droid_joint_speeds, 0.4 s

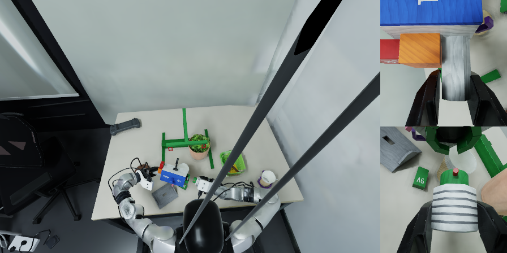R joints -77 -69 79 -39 66 29 -19, 277 -21 123, 57 61 -55, 82 -37 44, 41. L joints -58 60 -29 71 -7 -87 -57, 340 201 155, 49 -75 -44, -41 25 -88, 24. Camera -59 41 1023, 62 -3 -78, -6 -100 -1

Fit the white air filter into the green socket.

[-0.06, 0.07, -0.02, -0.05, 0.01, 0.09, -0.12, 1.00, -0.25, -0.16, -0.01, 0.44, 0.15, -0.16, -0.09, 1.00]
